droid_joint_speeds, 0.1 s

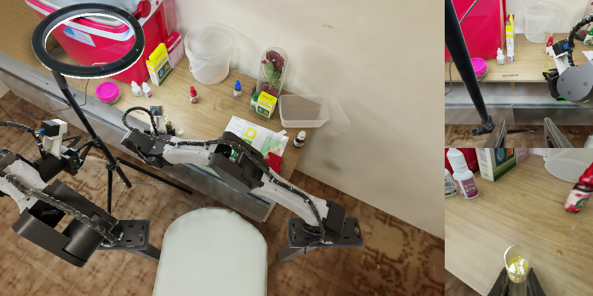R joints 66 156 124 -22 58 46, 370 180 13, 90 -5 -43, -4 -100 5, 19. L joints 58 61 36 -54 69 77, 222 366 169, 83 -43 -36, -46 -89 1, 39. Camera -147 -20 827, 46 1 -89, -1 -100 -1

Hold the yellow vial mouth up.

[-0.01, -0.30, -0.29, 0.11, -0.09, -0.02, 0.94, 0.00, 0.00, 0.00, 0.00, 0.00, 0.00, 0.59]
